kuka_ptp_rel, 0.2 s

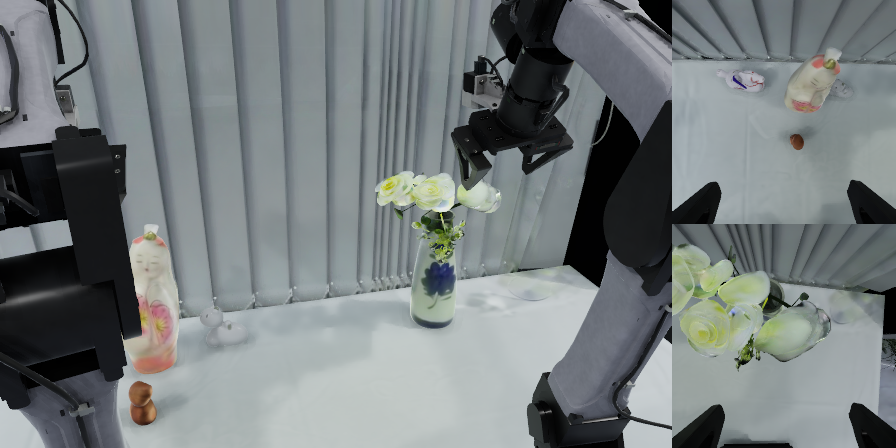R joints -7 76 97 -84 2 -12, 273 -263 310, 45 -7 -89, 6 -99 11, 92. L joints 12 77 99 -83 7 10, 281 271 315, 48 -1 -88, 0 -100 1, 92. Camera -334 133 560, 87 -24 -43, -27 -96 0

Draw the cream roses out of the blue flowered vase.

R: PTP_REL {A1 8.32, A2 -2.15, A3 -1.77, A4 0.88, A5 8.89, A6 2.04}
